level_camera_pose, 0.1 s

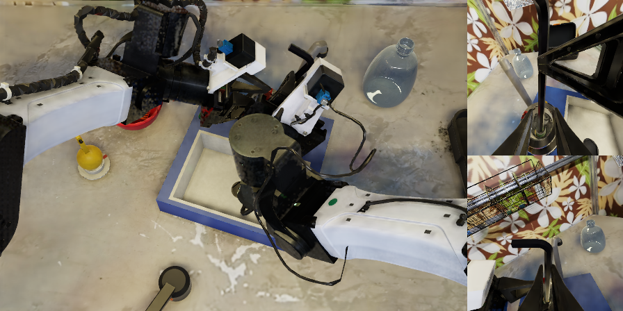R 85 503 389, 28 8 96, 87 40 -29, 11. L 46 560 404, 94 35 3, -1 10 -99, 31. Camera 696, 0 88 48, 100 0 0
R521626347528508596587540471011 L512640351594535503499510401031

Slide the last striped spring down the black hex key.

R521626347528508596587540471000 L510636351594535504499513401032
